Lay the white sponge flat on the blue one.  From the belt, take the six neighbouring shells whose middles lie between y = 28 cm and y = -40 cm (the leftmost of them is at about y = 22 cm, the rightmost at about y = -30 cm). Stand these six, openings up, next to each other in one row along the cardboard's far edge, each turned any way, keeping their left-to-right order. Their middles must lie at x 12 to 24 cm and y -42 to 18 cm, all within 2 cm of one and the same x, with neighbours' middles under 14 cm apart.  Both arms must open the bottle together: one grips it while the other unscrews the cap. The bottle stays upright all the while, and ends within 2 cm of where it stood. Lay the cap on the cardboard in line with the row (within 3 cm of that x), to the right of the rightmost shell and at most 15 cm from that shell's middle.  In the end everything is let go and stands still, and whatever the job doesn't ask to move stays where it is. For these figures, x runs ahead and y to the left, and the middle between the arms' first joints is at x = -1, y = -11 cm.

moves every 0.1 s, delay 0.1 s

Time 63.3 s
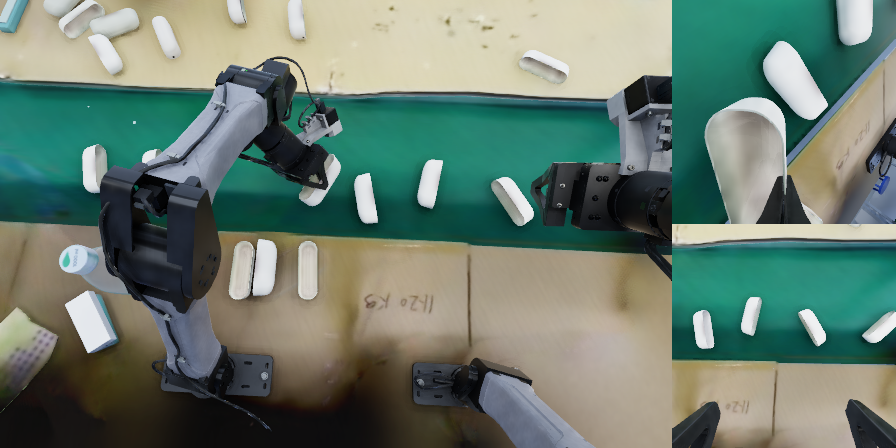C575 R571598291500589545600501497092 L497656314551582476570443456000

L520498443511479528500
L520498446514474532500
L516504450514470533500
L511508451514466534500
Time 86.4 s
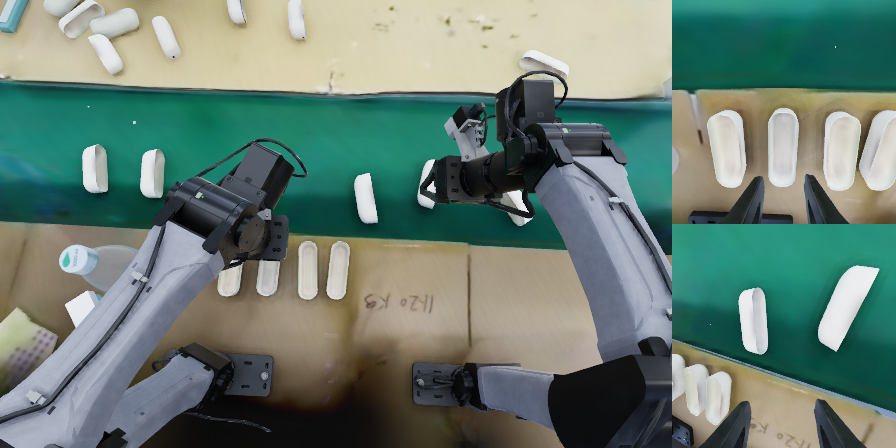C575 R539642308461591514592538509045 L468644288498599512600502499033

R445552524490493521491 L461427515517501501509
R456536518493495517492 L462428516518502502512
R465521516496497514500 L463429516518502502508
R477504513500498510500 L467433514517503502511
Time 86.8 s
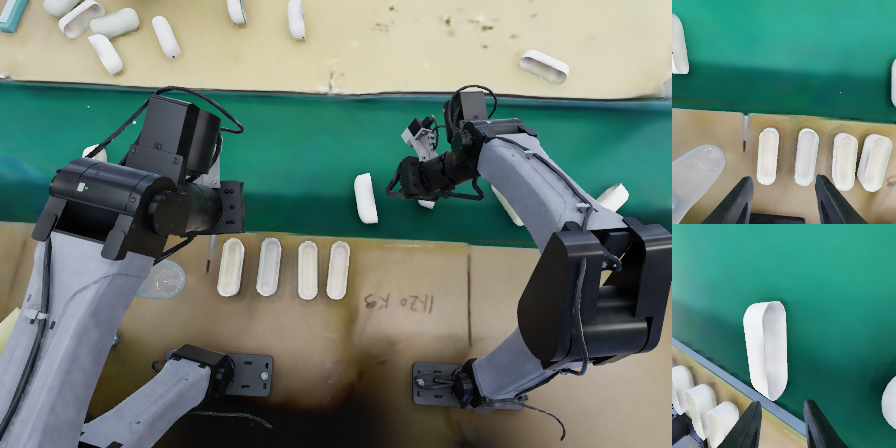C575 R526660313447585500584553509031 L456623297498596529600501506049

R484497510501499508500 L471437512517504501507
R489497504500499506500 L481452508513505500506
R491499501498499505500 L490467505508505500500
R492500499498499504500 L499481502504506499500
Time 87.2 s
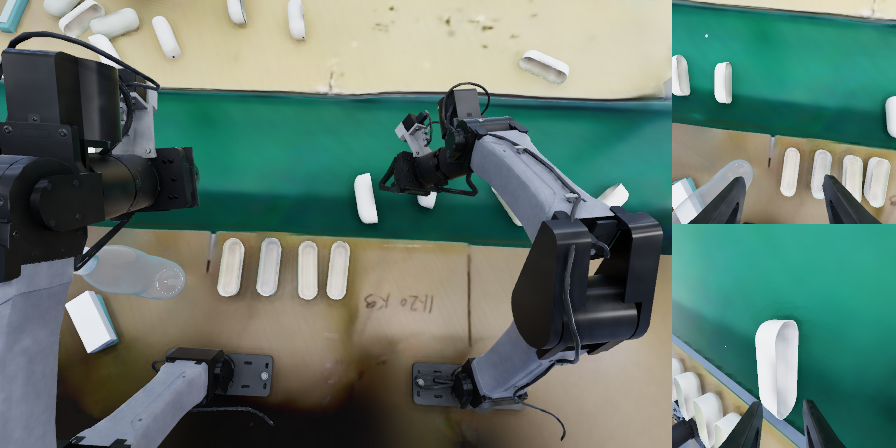C575 R524660316443582502582557511031 L446606302494589544600502509058

R492500499498499504500 L502488502503506499500
R493501499498500503500 L503491500502505499500
R495501499 L503491500503504499500
R497500500 L503490501503504499500
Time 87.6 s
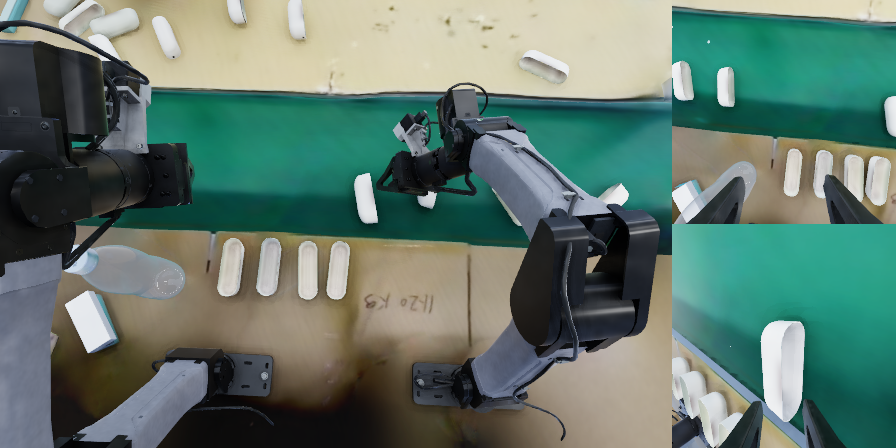C575 R522660316440580501580559510031 L445604302495589544600502507059

L503490501503504499500
L502491501503503499500
L502494501
L501498500
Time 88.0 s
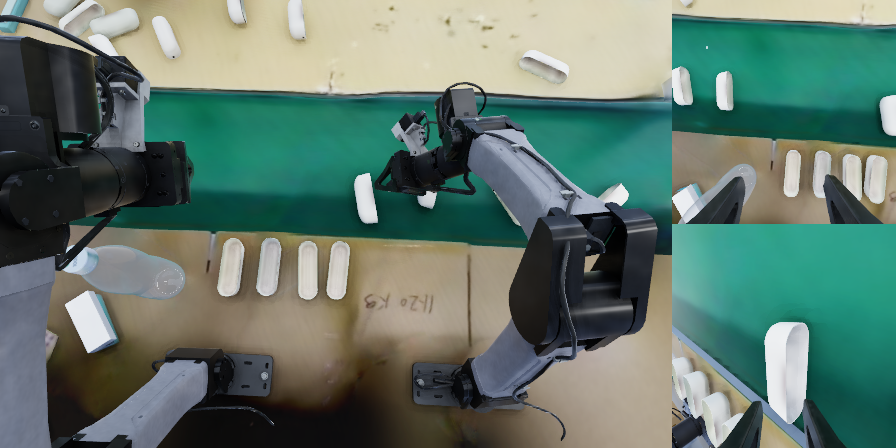C575 R521659317440580501579560510031 L446602303497589546600501504059

hold
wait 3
R497504498
R493507497
R487515495
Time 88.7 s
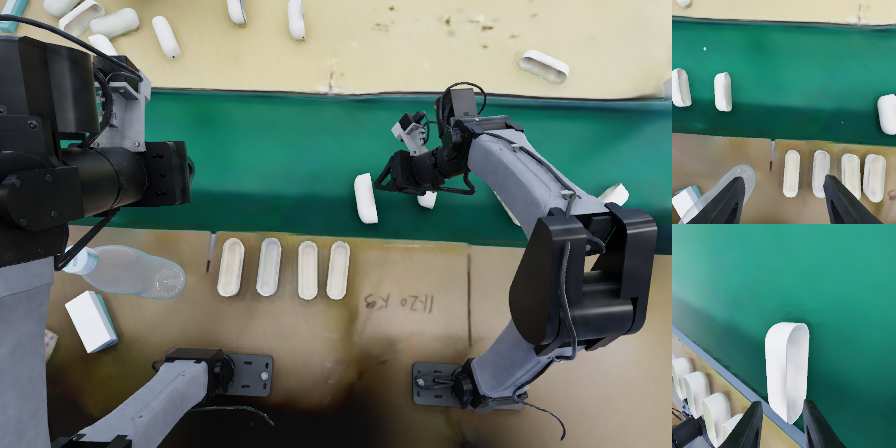C575 R521659317440580501579560511031 L446602303498588547600501503059

R484523492
R485528491
R487529492
R493521496
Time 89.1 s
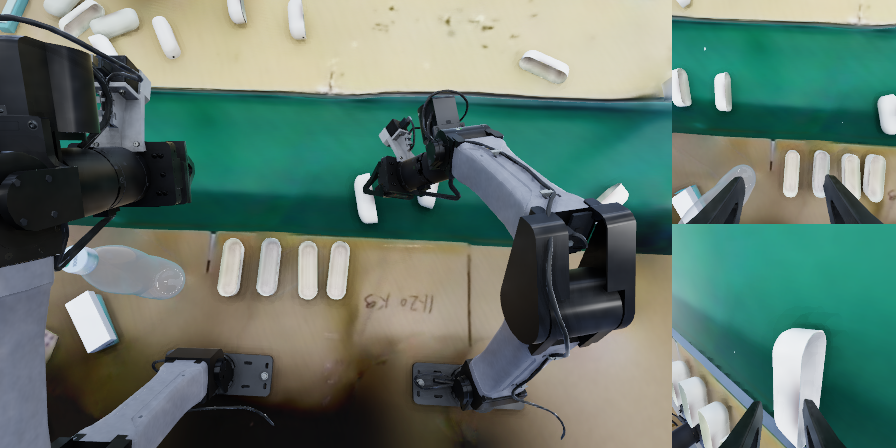C575 R515664316439579500579560512031 L446602303498588547600501503059

R498514498
R502509499
R503508497
R504508495498500498500
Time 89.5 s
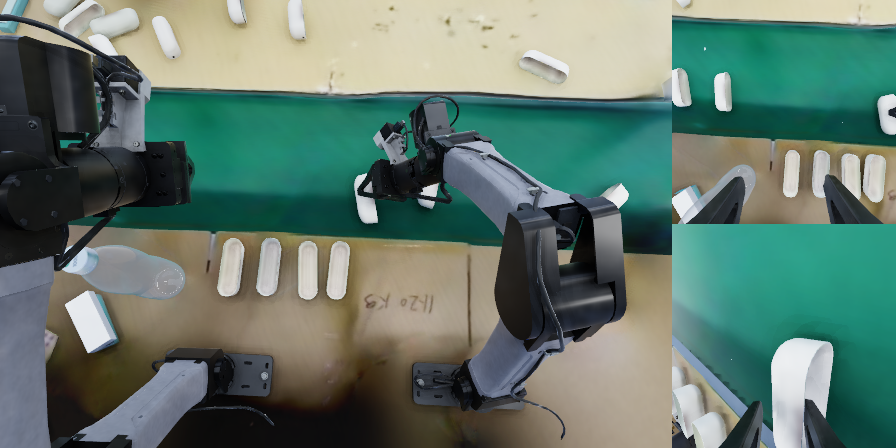C575 R513666316439579502578561512031 L446602303498588547600501503059

R504508494498500497500
R504508495498500497470
R503506495498500498470
R503504497499500498488
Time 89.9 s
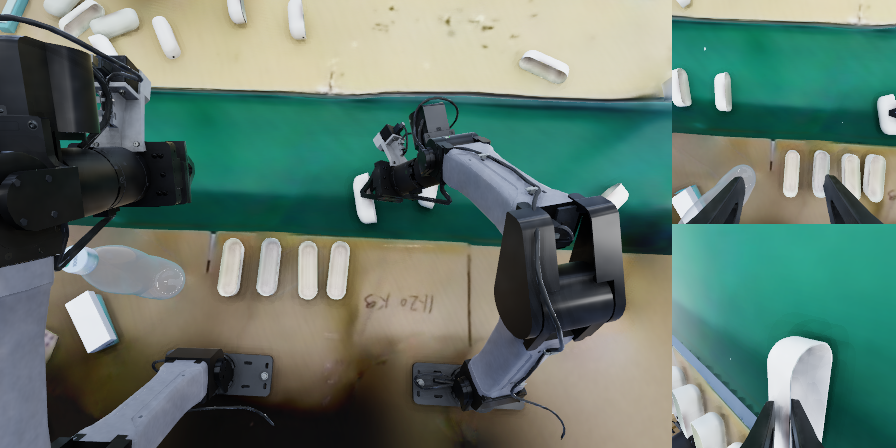C575 R513667315438578501578562511007 L446602303498588547600501503059

R507506498499501496500
R506506498499501496500
R506506498499501497500
R506497498499500497500
R506489498499500497500
R505473498500500497500
R505456498
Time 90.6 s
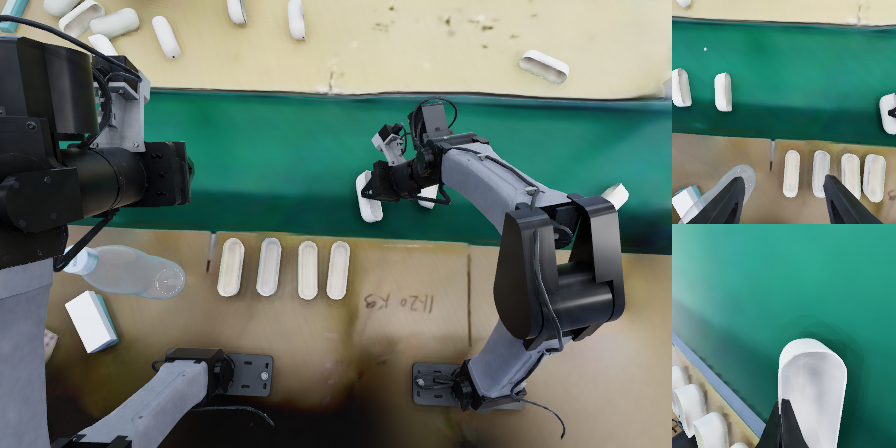C575 R513667315438579501578561511000 L446602303498588547600501503059

R504449499
R500442503503500501500
R497449505505499503500
R497460504505499504500
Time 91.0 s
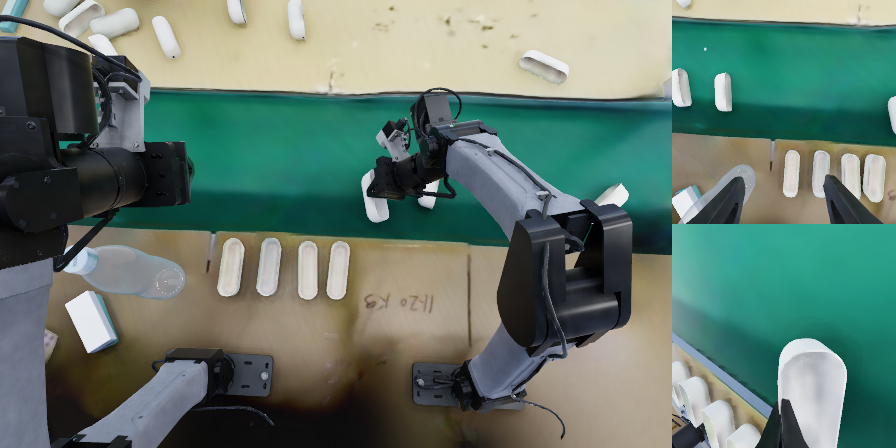C575 R515661314443582498582557508000 L446602303498588547600501503059

R497469502504499504500
R496471503504499504500
R495471505505499505500
R495470506506499505500
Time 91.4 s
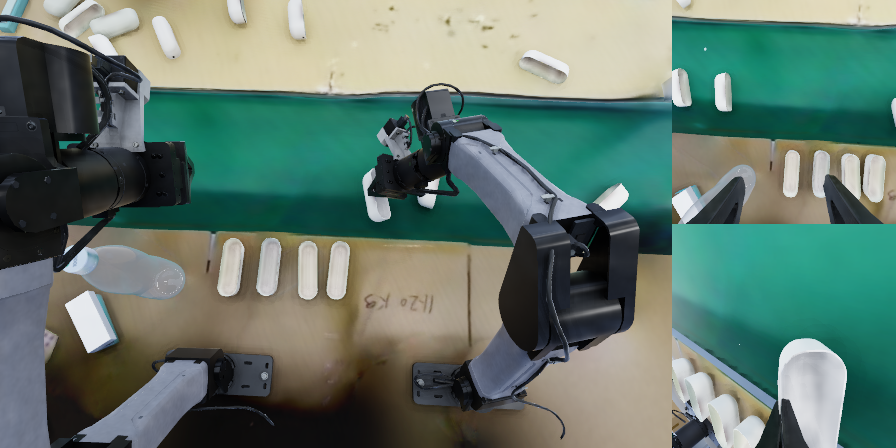C575 R515659314443582497582557507000 L446602303498588547600501503059

R495472507506499505500
R495478505505499504500
R495488502502499504500
R497498499
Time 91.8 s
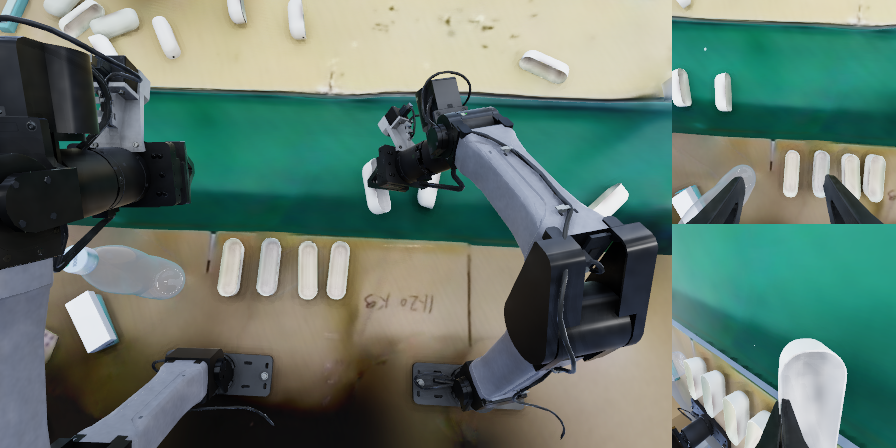C575 R514652316442581501581558511000 L446602303498588547600501503059

R498502498
R499503499
R500504500
R500504500
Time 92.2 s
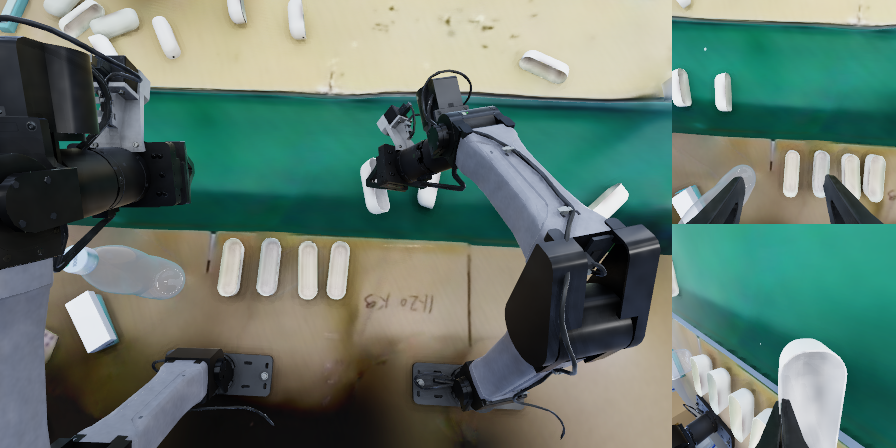C575 R514651315440580501579560511000 L446602303498588547600501503059

R500504500
R500504500
R501504500
R500504500
R500504500
R500504500
R501504499
R501504499
R501504499
R500504499
R500504499
R500503499
R501502499
hold
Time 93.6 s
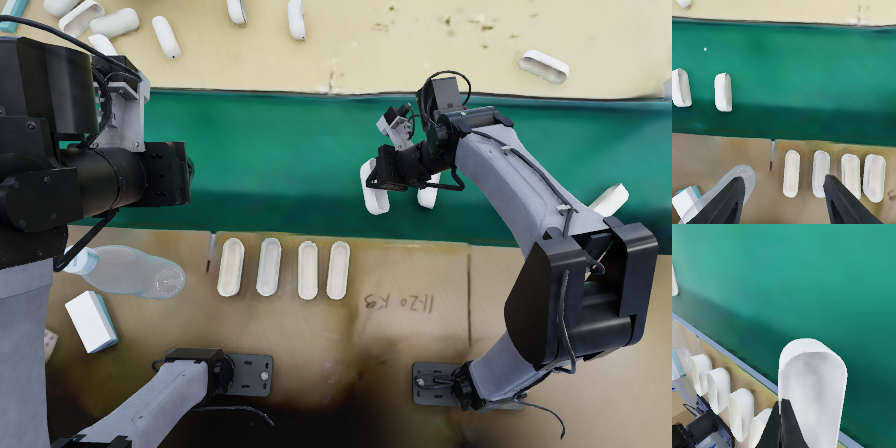C575 R514652315440580500579560511000 L446602303498588547600501503059

hold
R501501490500501495500
R501501481501503491500
R504499460502506480500
R503488445507509471500
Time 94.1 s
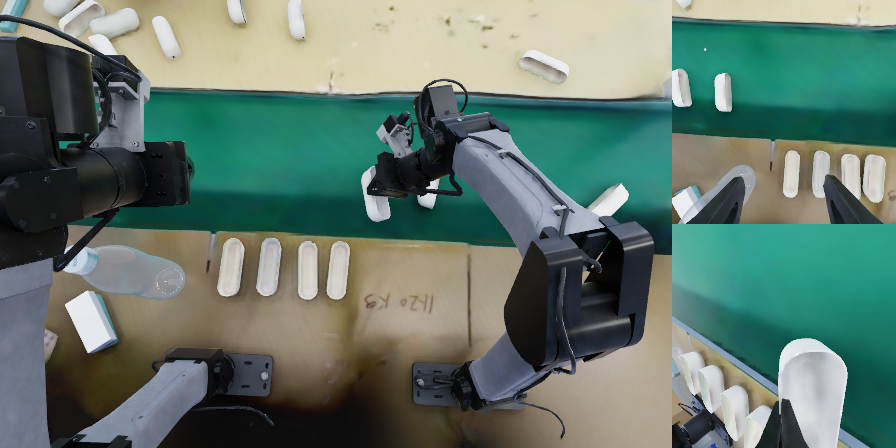C575 R514656310444583496583556507000 L446602303498588547600501503059

R504478437511511464500
R509478436513514460500
R516491443511517461500
R523503447508519463500
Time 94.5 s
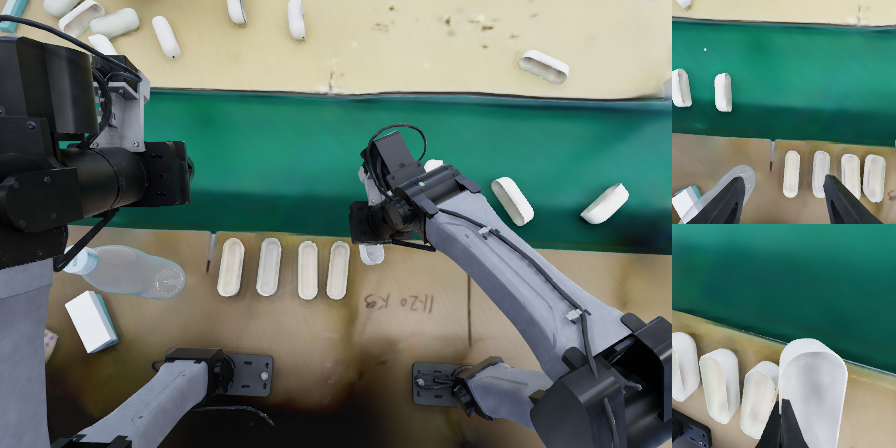C575 R508652287472596502595528510000 L446602303498588547600501503059

R527515468507518472500
R525520485508516480500
R520519500508512489500
R513518508509509494500
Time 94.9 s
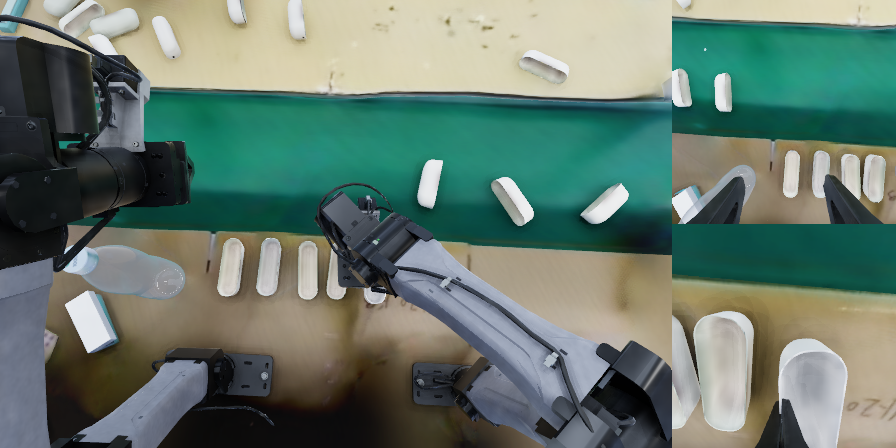C575 R512659273498600502600501501000 L446602303498588547600501503059

R505514511508505497500
R502511511508504498500
R501506511507503498500
R502503510507503498500
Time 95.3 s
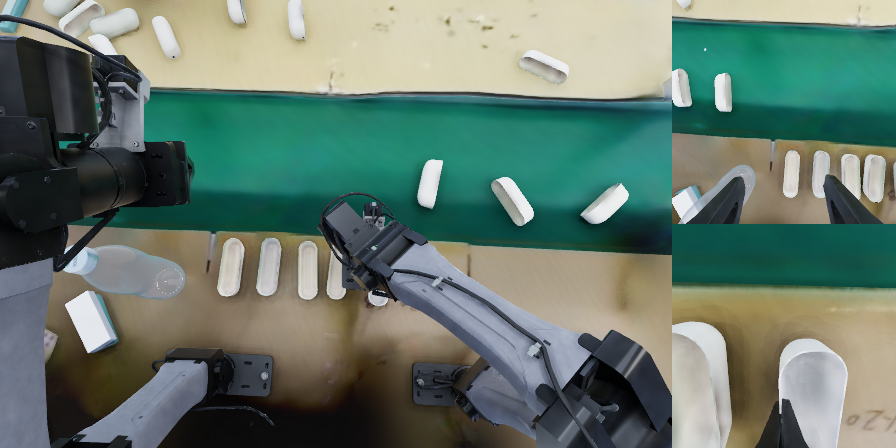C575 R513664273501600504600499497000 L446602303498588547600501503059

R503501509506502498500
R504500507506502498500
R505499506505502497500
R505499506505502497500
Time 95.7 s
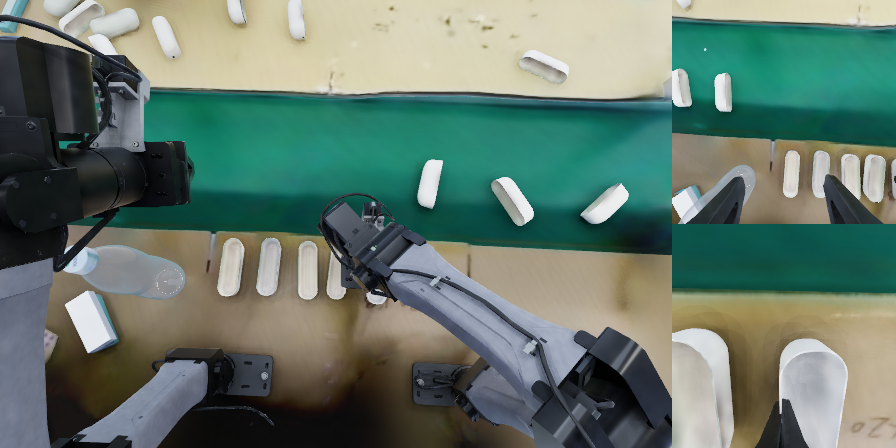C575 R513665274500600506600500497000 L446602303498588547600501503059

R505499506505502497500
R505499506505502497500
R503499505504502498500
R502498503503501499500
R500498501
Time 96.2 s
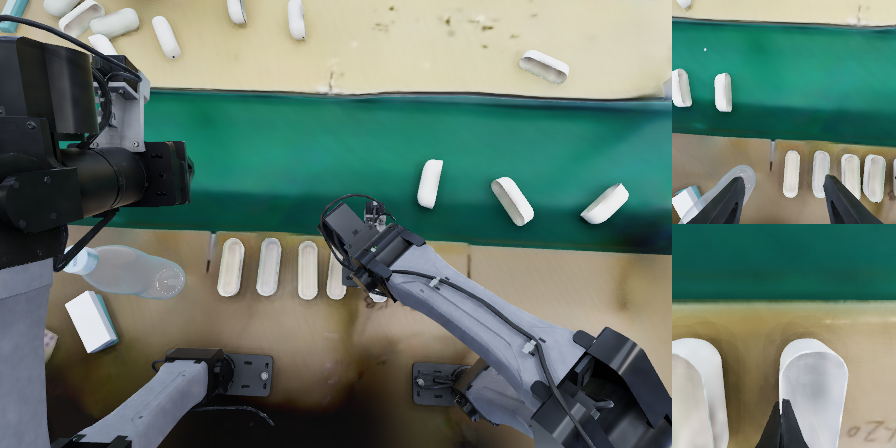C575 R514665276503600509600497495000 L446602303498588547600501503059

R499498500
R500498500
R499498500
hold
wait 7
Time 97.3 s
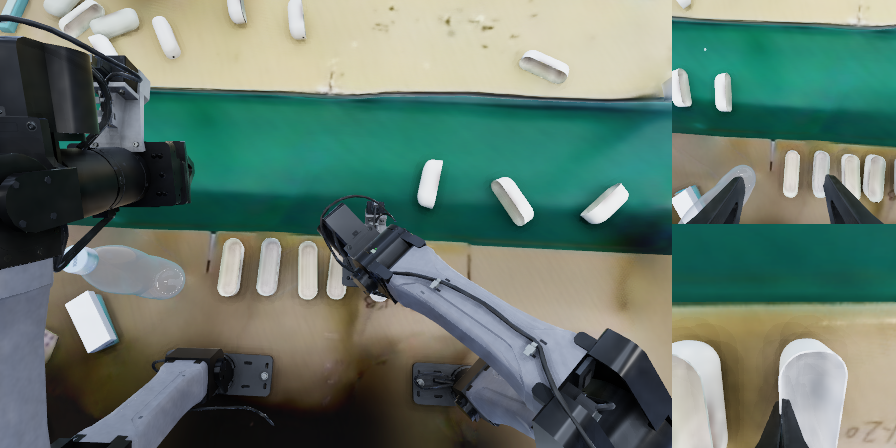C575 R514665276503599510600497495000 L446602303498588547600501503059

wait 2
R499500500500500500522
R500500500500500500522
R500500500500500500516
hold
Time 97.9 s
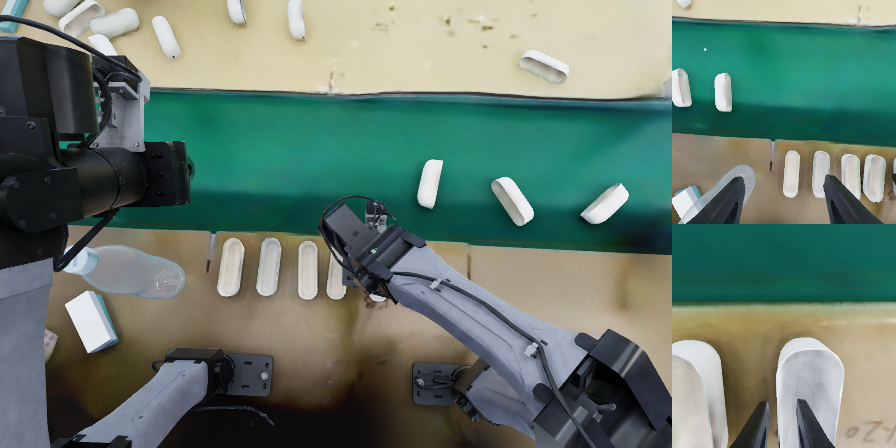C575 R514665276503599510600497495022 L446602303498588547600501503059

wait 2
R500495500
R500491500
R500479500
R500468500
R503460504499500501500
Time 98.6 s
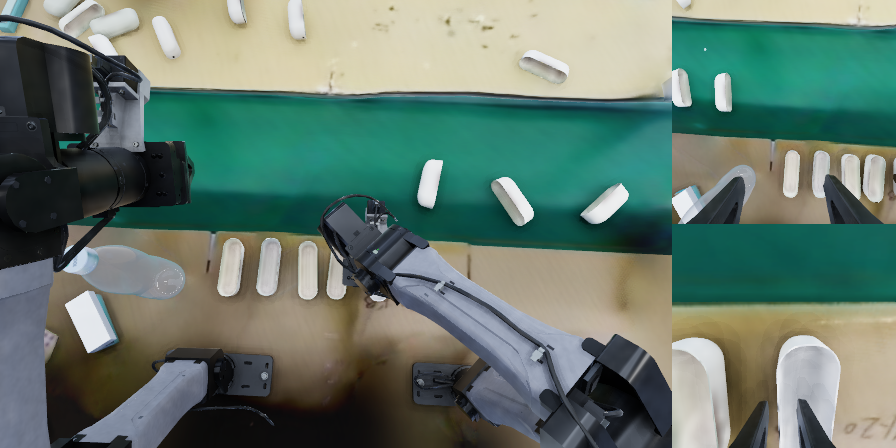C575 R514663276502599511600498495022 L446602303498588547600501503059

R508460507499501502500
R523474518498502506500
R535487529497503511500
R543500541497504516500
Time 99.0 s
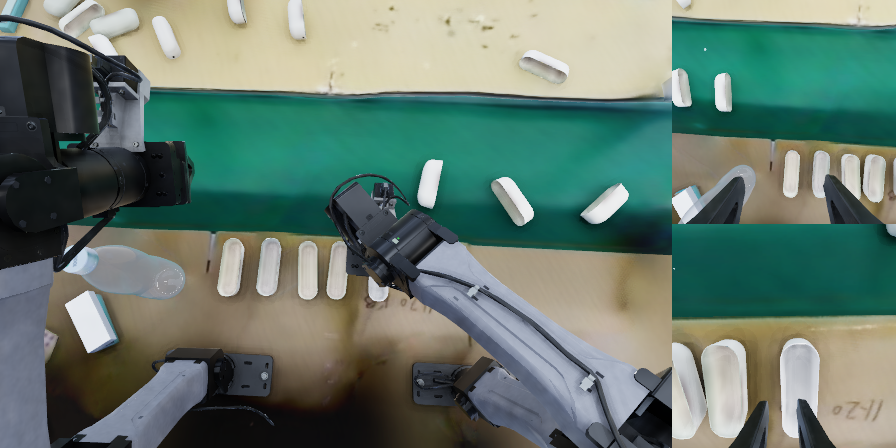C575 R516652281497599515600504492022 L446602303498588547600501503059

R542509547498502521500
R538516551500499525505
R534518556502497527505
R531521559503496528500
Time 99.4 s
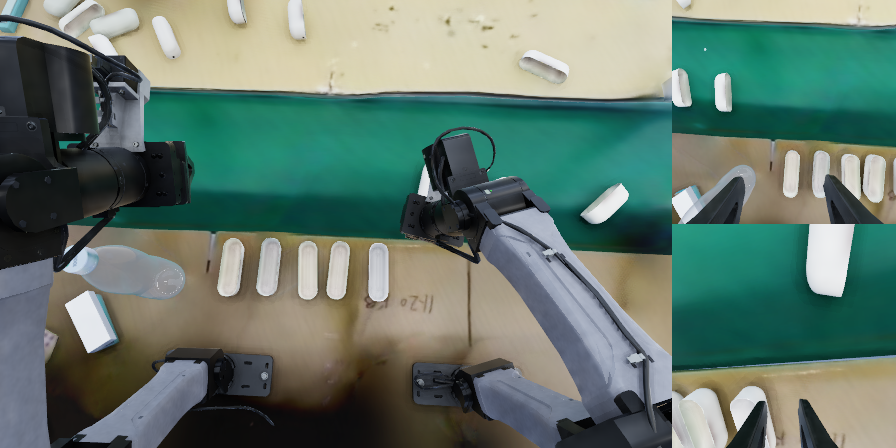C575 R536652296483597516595520478025 L446602303498588547600501503059

R529518563505496529500
R526509566509497529500
R524504565510498528500
R515502549509497523500
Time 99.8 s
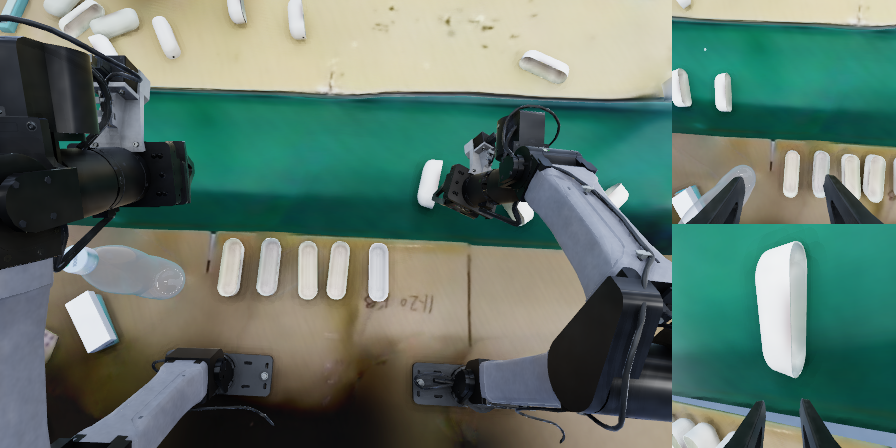C575 R550659312462591518587542473027 L446602303498588547600501503059

R508501535507496519500
R499500519505496513500
R496499512503496510500
R494500508502497508500
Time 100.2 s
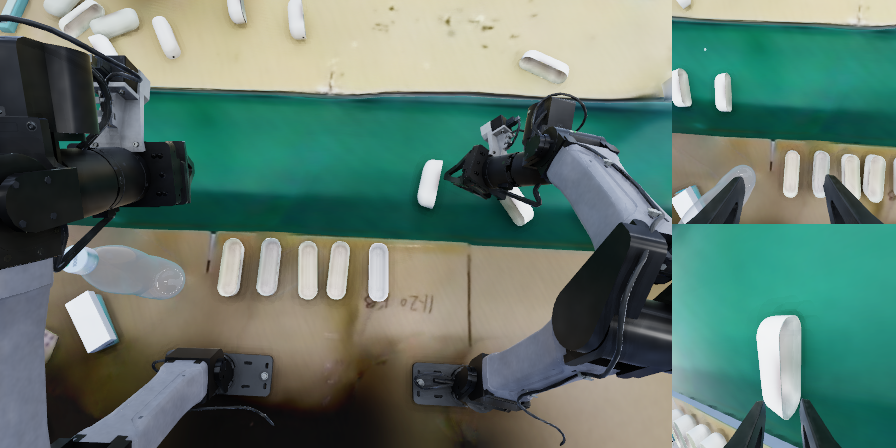C575 R556660322451584523581554476027 L446602303498588547600501503059

R496501507501498507500
R496503506500498506500
R497503505500498506500
R498503504500499505500
